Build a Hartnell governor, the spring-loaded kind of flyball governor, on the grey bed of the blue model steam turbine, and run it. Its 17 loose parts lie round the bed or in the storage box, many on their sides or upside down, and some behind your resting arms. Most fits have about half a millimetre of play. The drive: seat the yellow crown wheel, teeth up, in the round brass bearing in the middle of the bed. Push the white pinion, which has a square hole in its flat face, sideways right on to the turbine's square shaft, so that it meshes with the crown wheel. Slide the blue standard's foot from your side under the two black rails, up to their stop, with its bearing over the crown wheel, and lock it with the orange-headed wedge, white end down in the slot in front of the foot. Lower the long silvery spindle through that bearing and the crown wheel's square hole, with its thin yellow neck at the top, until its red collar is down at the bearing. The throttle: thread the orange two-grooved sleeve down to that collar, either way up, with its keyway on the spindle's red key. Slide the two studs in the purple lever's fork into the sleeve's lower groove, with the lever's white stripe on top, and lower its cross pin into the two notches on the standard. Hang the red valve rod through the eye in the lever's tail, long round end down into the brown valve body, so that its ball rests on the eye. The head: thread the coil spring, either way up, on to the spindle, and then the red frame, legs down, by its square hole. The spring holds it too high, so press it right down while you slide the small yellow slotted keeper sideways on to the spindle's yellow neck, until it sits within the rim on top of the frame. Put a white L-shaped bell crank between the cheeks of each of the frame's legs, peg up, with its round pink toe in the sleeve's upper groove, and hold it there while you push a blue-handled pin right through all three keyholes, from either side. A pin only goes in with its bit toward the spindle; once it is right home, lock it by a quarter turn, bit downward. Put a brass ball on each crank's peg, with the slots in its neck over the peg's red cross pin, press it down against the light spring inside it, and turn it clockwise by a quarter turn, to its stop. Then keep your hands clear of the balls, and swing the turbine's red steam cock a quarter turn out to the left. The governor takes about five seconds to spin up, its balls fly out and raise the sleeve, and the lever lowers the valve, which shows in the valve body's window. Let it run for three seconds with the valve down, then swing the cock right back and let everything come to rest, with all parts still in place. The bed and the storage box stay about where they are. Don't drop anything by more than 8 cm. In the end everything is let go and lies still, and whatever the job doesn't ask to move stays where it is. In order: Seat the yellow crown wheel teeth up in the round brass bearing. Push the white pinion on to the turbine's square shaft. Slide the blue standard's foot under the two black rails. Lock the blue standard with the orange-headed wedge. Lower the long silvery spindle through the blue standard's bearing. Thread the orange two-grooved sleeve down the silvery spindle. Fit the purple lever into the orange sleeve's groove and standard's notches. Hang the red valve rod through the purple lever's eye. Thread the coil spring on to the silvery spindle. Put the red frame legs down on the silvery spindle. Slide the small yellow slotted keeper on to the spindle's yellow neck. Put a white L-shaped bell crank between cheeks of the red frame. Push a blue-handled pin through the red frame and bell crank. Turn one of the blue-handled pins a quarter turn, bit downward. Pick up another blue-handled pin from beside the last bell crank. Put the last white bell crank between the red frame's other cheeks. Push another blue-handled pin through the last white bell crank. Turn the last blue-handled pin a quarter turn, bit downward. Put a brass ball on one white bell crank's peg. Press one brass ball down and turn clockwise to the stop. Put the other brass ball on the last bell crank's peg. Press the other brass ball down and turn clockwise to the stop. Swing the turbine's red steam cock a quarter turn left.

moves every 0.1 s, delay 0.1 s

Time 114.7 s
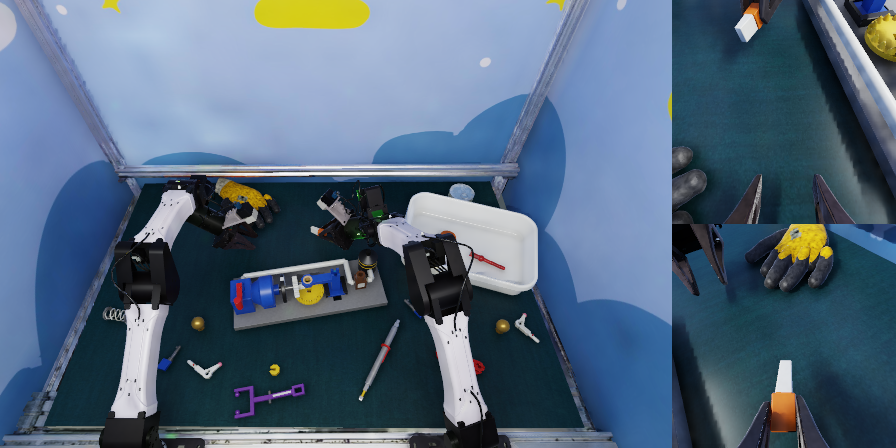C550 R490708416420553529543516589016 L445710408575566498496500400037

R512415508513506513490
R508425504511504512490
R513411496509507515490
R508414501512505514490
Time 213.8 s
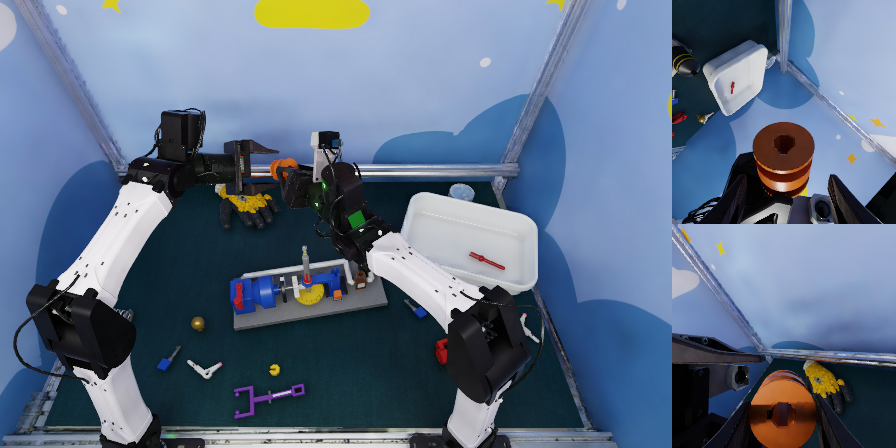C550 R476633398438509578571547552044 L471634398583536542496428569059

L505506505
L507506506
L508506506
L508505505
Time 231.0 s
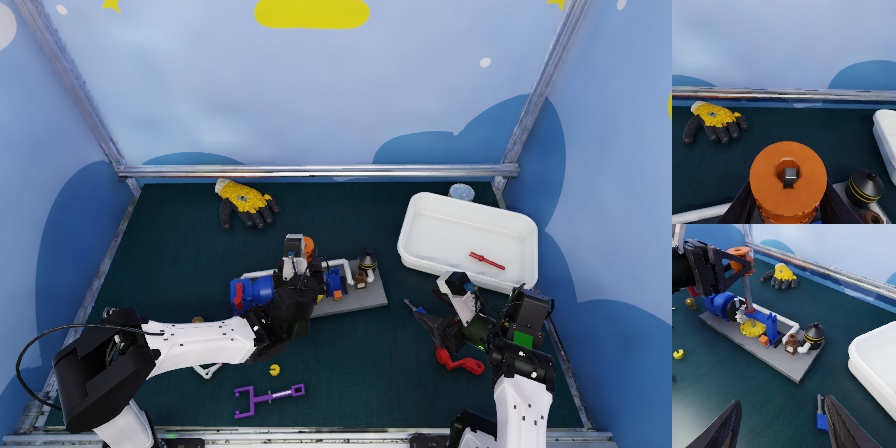C550 R545671343433537565569499572059 L482671375504515599600495497044

L499530498496503504490
L500533497495503505490
L500535497495503505490
L500538497494503506490
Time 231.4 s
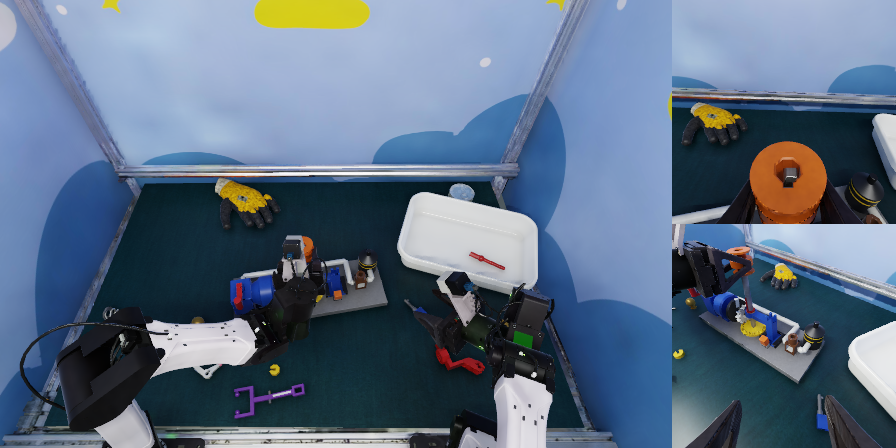C550 R545671343433537565569499572059 L482671375504513599600494497044

L500540497493503506490
L500500500500500500490
hold
hold
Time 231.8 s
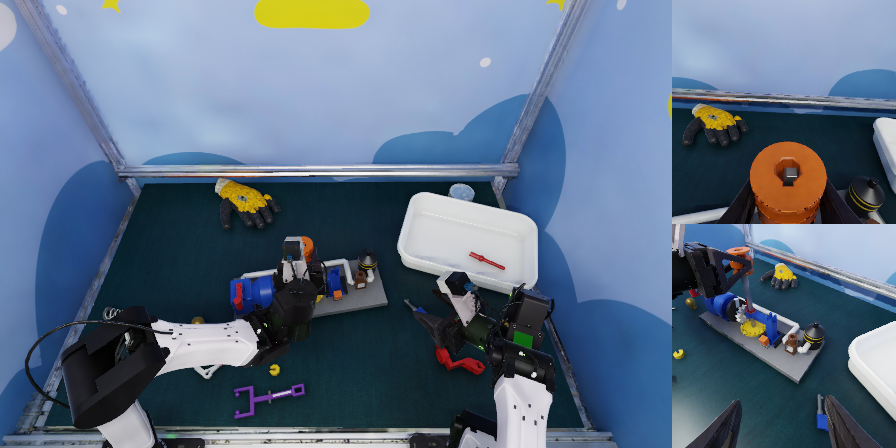C550 R545671343433537565569499572059 L482671375503511599600493498044

hold
L501501500500501500490
L500500500
L500500500500500500490
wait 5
L500501500498503502490
L500502499496506504490
L500503498494509506490
L500503497493511507490
L499503497495512506490
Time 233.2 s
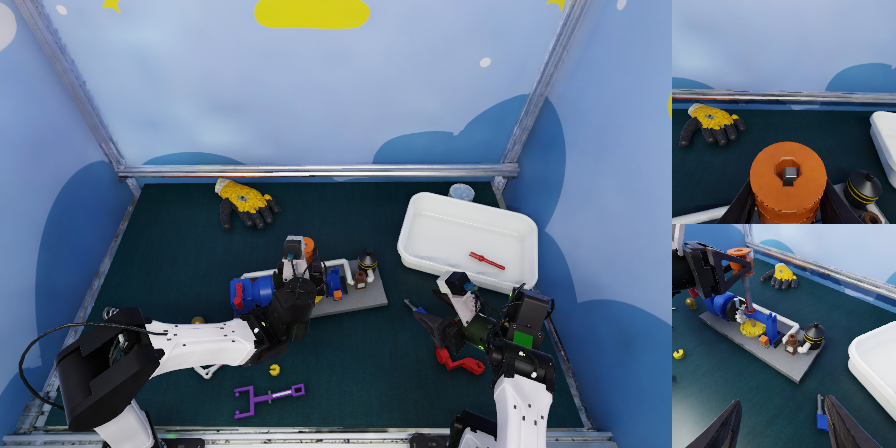C550 R545671343433537565569499572059 L483671375507514599600495494044

L499503497497512504490
L499502497498506503490
L499502497499500502490
L498502497499494502490
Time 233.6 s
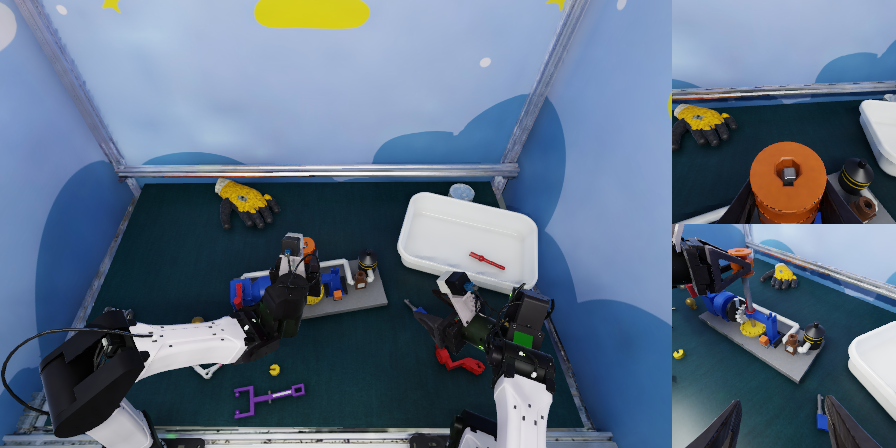C550 R545671343433537565569499572059 L483671375514518597599497486044

L497502498499491502490
L498501499500488501490
L497501499500487501490
L497501499500486500490
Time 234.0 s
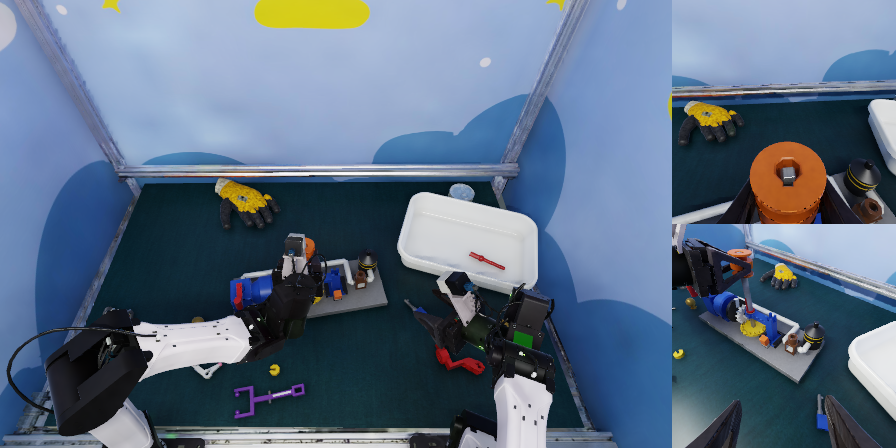C550 R545671343433537565569499572059 L483671375507519598600498493044

L496501499500486500490
L496501499500493500490
L496501499501500500490
L497500499501506500490
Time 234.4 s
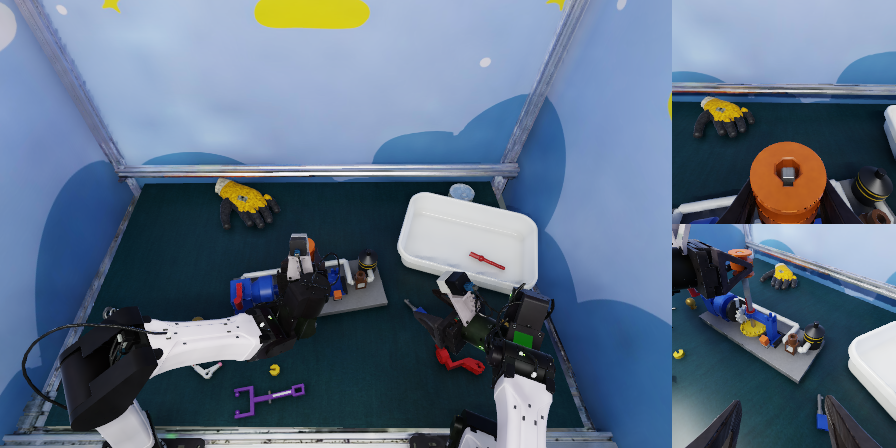C550 R545671343433537565569499572059 L483671375498519598600499502044

L498500499501509500490
L499500498500508500490
L499500498500506501490
L499500498500504501490
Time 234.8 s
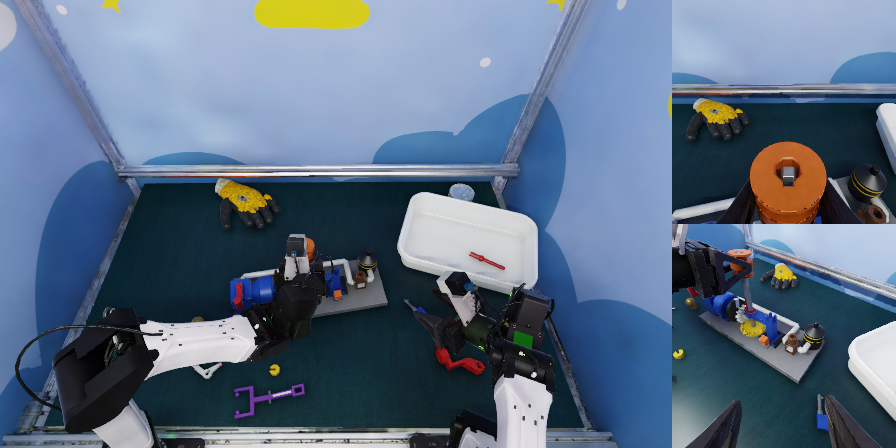C550 R545671343433537565569499572059 L483671375503519598600498497044

L498500498
L498500498
L498500498
L498500498
